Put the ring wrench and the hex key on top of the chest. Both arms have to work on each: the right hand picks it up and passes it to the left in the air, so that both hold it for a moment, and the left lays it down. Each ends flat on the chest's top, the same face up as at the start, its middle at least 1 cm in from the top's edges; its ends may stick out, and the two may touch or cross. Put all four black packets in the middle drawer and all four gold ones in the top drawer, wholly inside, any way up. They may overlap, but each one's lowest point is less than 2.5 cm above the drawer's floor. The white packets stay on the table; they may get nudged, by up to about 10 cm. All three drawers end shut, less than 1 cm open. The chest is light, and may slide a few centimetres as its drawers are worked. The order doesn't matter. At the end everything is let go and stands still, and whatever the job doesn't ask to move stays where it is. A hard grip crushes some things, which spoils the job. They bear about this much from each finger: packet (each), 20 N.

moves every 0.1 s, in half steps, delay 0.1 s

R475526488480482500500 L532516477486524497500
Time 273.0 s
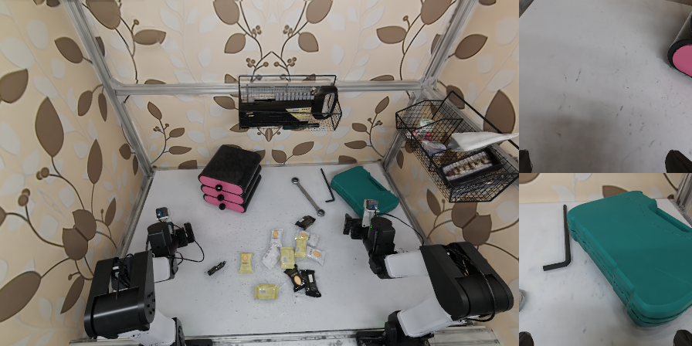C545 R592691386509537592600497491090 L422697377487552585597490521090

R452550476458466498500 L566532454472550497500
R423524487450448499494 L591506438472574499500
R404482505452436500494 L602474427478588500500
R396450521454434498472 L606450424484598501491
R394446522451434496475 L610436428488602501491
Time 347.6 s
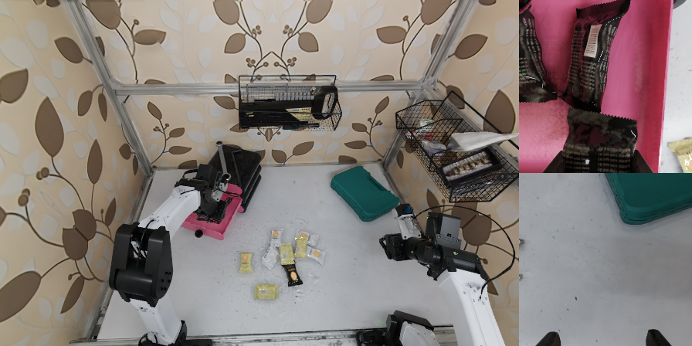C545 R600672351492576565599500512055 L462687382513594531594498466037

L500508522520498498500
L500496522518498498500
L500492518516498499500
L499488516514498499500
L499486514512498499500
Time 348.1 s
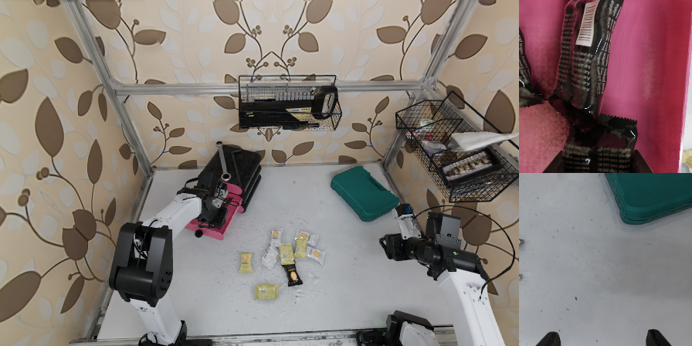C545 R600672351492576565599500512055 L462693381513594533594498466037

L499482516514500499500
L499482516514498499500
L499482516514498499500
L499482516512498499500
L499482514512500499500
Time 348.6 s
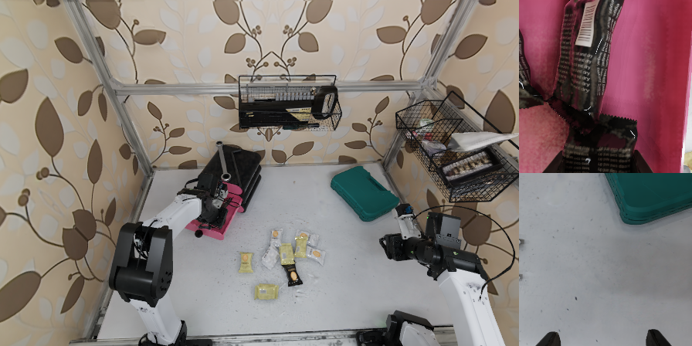C545 R600672351492576565599500512055 L462693381514593534594499466037

L499486510508500499500
L499492506
hold
hold
hold
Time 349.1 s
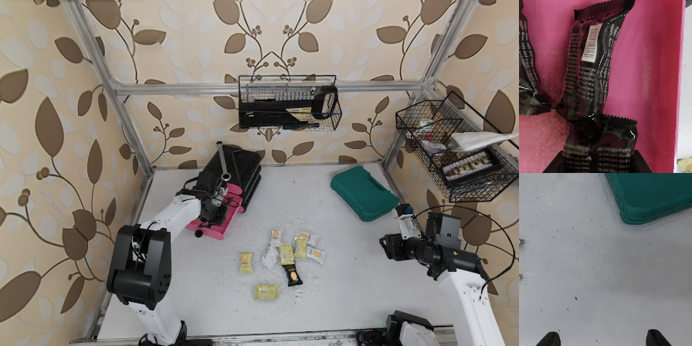C545 R600672351492576565599500512055 L462691383514591538594499466037

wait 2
L497506490494500503518
L496510480490500503518
L496492478488500503511
L498470480488498503500
L496434498494492503500
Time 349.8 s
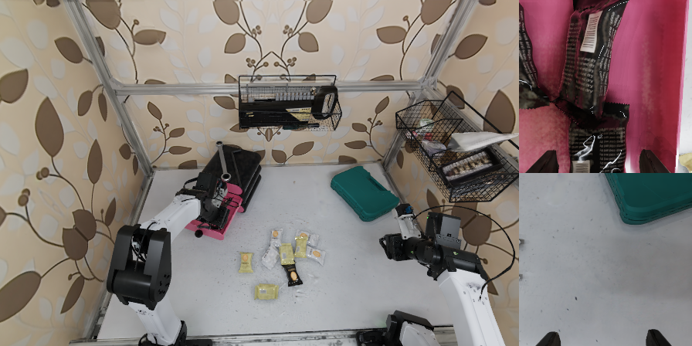C545 R600672351492576565599500512055 L462691381514593535594499466054

L496402520504484502500
L517404507506472501500
L538422480504462500500
L577456439500454500500
L607474416500450498500
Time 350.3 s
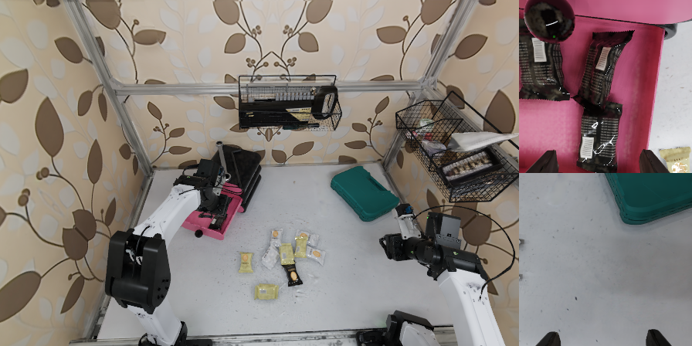C545 R600672351492576565599500512055 L464677382509592539597501477054

L616490403500446498500
L607508396498442500500
L595520397498438502500
L591526397500438502500
L589534400500440504500
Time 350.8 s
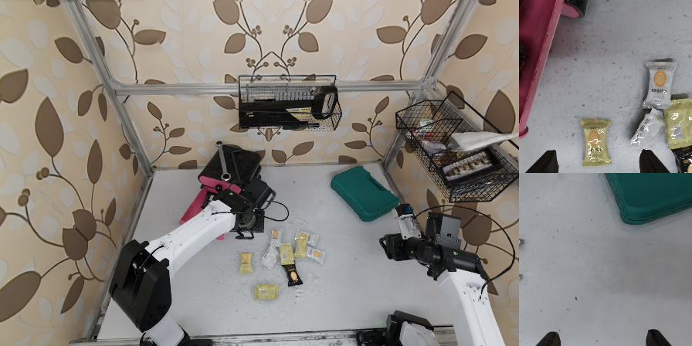C545 R600672351492576565599500512055 L492674363503591541600498497054

L590540404501442506500
L594536405503444506500
L594532405505448506500
L592534407505452506500
L590538410505456506500
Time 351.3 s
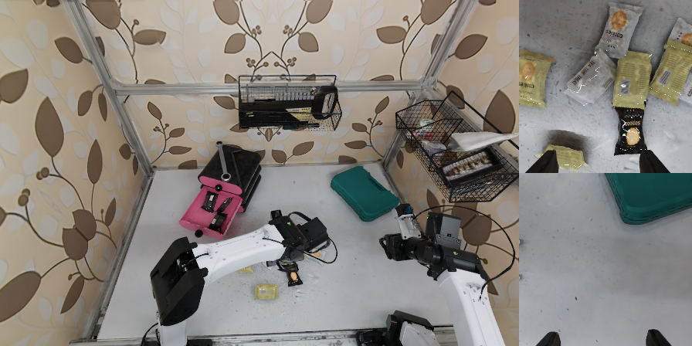C545 R600672351492576565599500512055 L517681342493592540598498521054

L584544428506464503500
L579546443508470499500
L542550472506478503500
L511554493505484508500
L484548503503488512500
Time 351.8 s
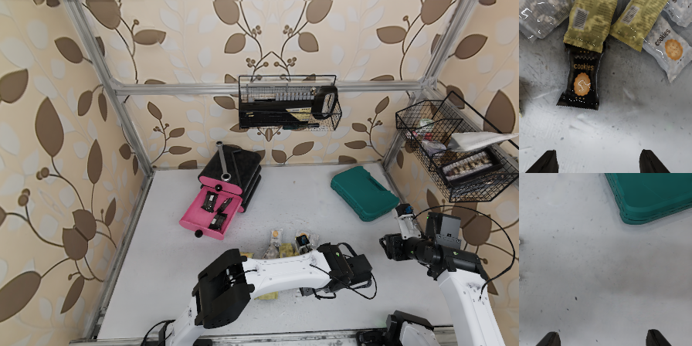C545 R600672351492576565599500512055 L536690329491592539594494534054

L476544506501492514500
L472538505501494516500
L476530504501496516500
L480524502501496514500
L480522502501496514500
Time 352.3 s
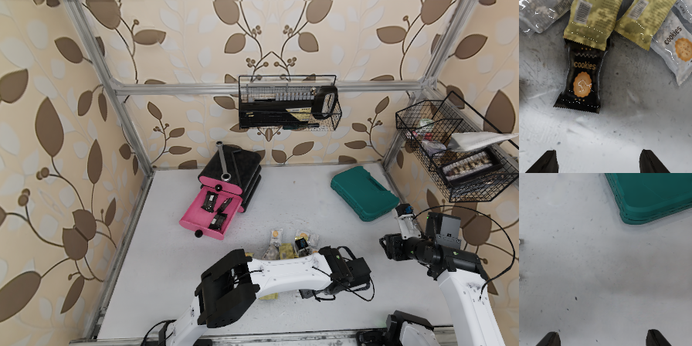C545 R600672351492576565599500512055 L536694329490592539593495536054

L480522502501496514500
L480522502501496514500
L480518500501498514500
L484508499501498510500
L488500499501500506500
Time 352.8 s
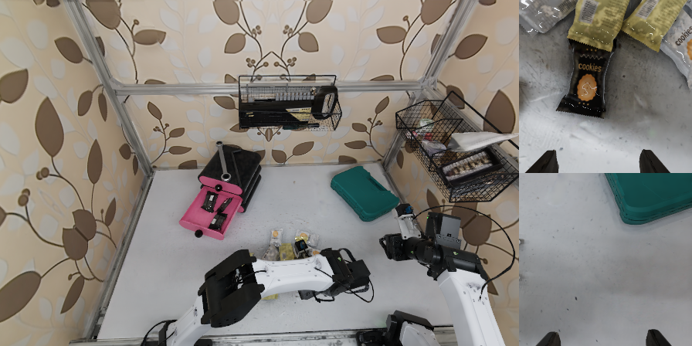C545 R600672351492576565599500512055 L535696329486591539593498538054

L492498501
L496498500
hold
hold
hold
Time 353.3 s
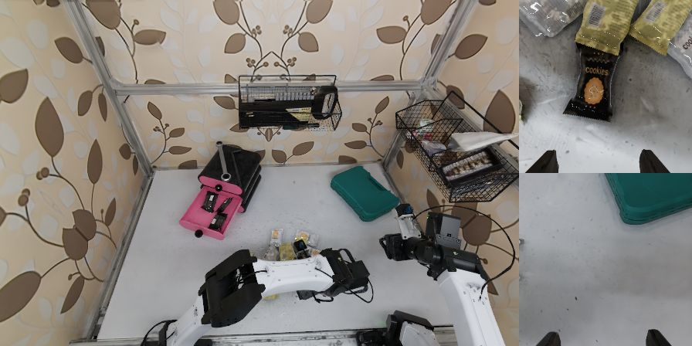C545 R600672351492576565599500512055 L534696329484591539593500538054

hold
L508510521501514494500
L516520543505526488500
L498534562505528488505
L491528573507526485505
L499530558507520485500
L514540541505516486500
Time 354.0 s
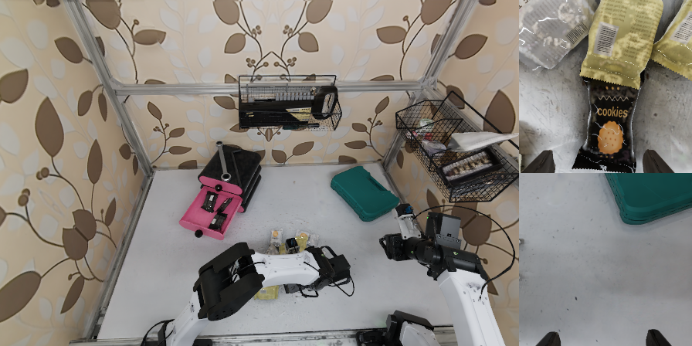C545 R600672351492576565599500512055 L526707337483591539595505530059

L526532524505512488500
L530526515505510488500
L523522508503506494500
L514524501
L512516499
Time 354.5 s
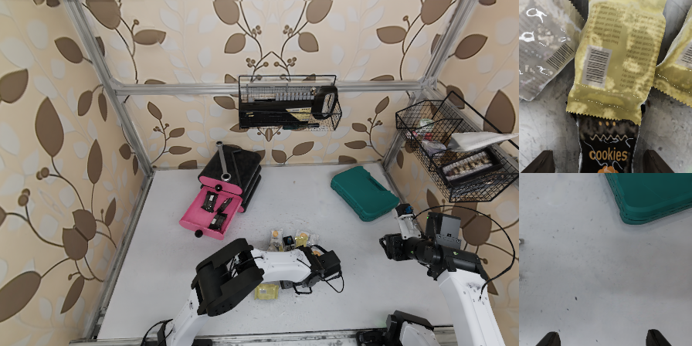C545 R600672351492576565599500512055 L526713341488591540596501526059

L512510501
L514504503502504496495
L514504503502504496495
L514504501500504498495
L514504501500504498495
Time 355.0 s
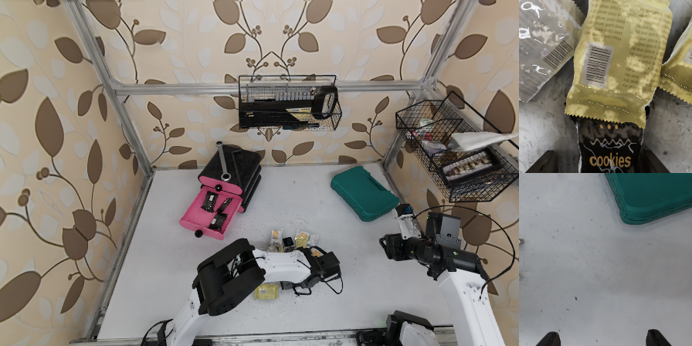C545 R600672351492576565599500512055 L525714341488591540597501526054

L512504501500502498495
L510502501500502498495
L508502499500502498495
L506502499500500498495
L504502500500500500495
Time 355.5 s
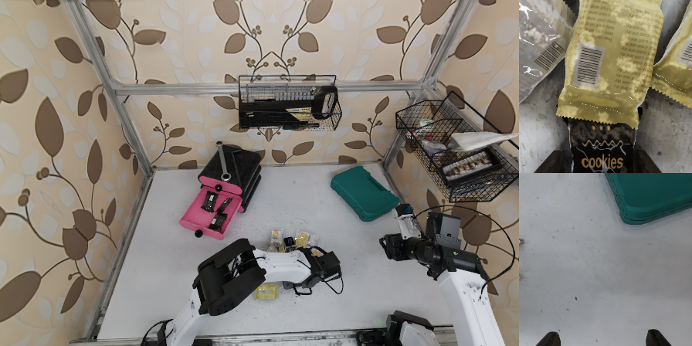C545 R600672351492576565599500512055 L526714341489591541597500525045

L502502500500500500495
L500502500500500500495
L498502498498500500495
L498502498498500500495
L498502498498500500495
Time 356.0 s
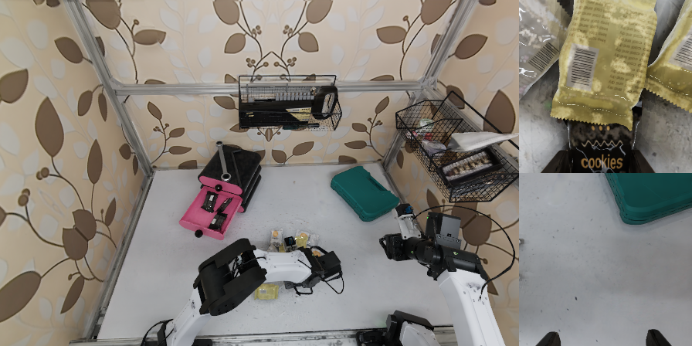C545 R600672351492576565599500512055 L527714342490590541597499525038

L498500496498500500495
L498500496498500500495
L498496496498500500507
L498492496
L498492496
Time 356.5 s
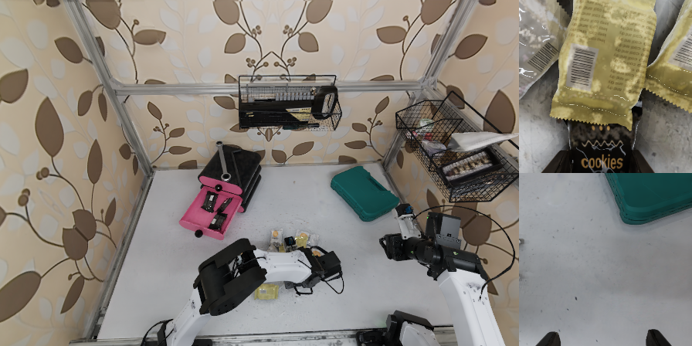C545 R600672351492576565599500512055 L527714342490590541597499525038

L498492496
L498492496
L498492498
L498492496
L498492498
L500492498
L500494498
L502494500
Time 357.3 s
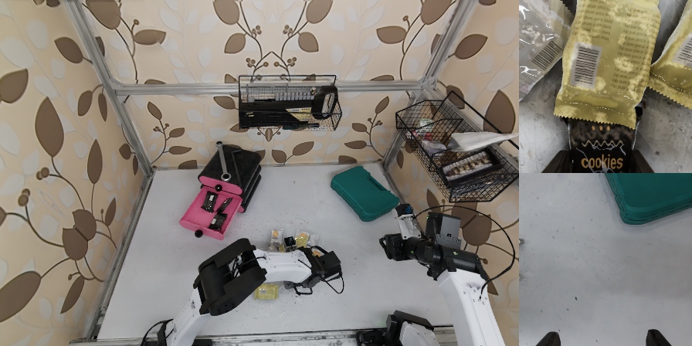C545 R600672351492576565599500512055 L527714341489591541597500525038

L502494500
L502494500
L502494500
L502494502
L504494502
L504494502
L504494504
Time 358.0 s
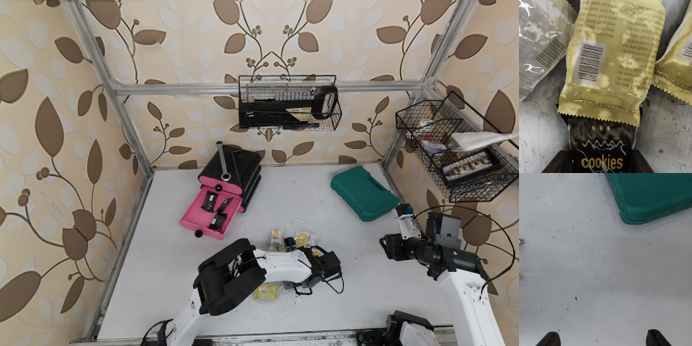C545 R600672351492576565599500512055 L526714341489591540597501525038

L504494504
L505496506
L504496504
L504496504
L504498504
L502498504
L502498504
L502498504
hold
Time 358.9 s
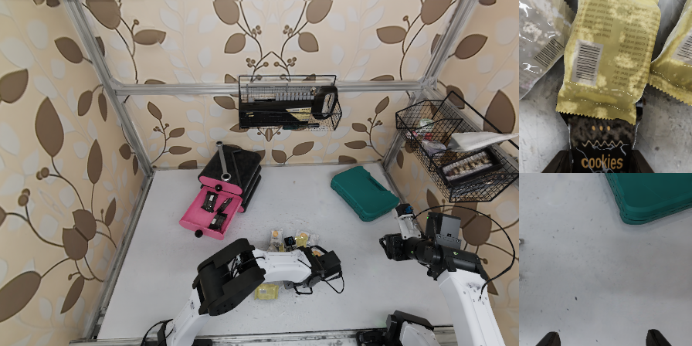C545 R600672351492576565599500512055 L527713341490591540597500525038

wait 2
L488480497501500506500
L477460492497500512500
L488432495497508508500
L502412502498514502500
L478408524498520498500
L445414541498526498500
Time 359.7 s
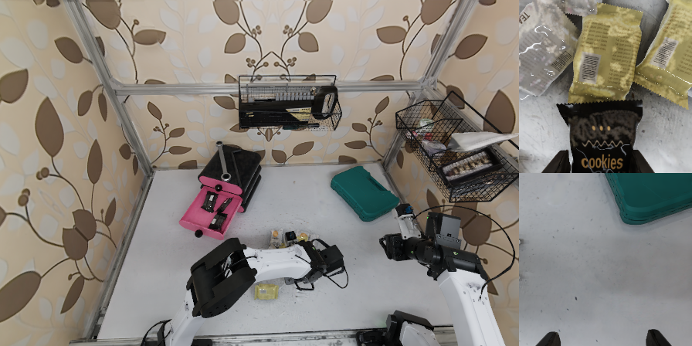C545 R600672351492576565599500512055 L527703341492591541598499522038

L399432555494530503500
L369454562491534509500
L362468555487542511500
L367474544483548512500
L376470529483556508500
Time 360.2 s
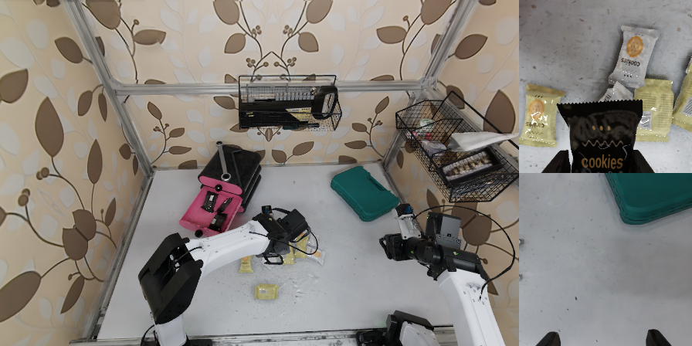C545 R600672351492576565599500512055 L504686354497591541599499510038

L383464519484562503500
L386466526486560503500
L389468538486558501500
L395480562486552501500
L405480579488550499500
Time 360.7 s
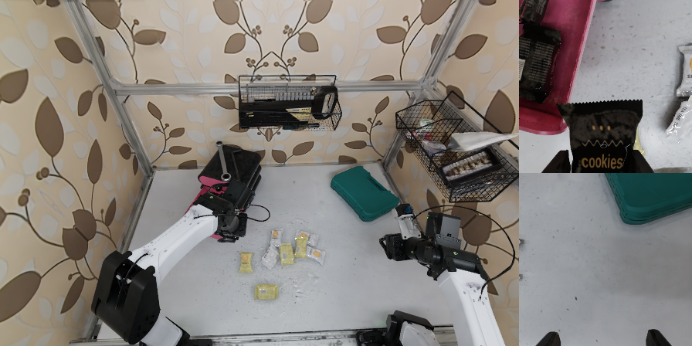C545 R600672351492576565599500512055 L475676364503593536599501489038

L415482604494546497500
L418494616496542496500
L424516615502536496500
L432530613506530495500
L458558574506524495500
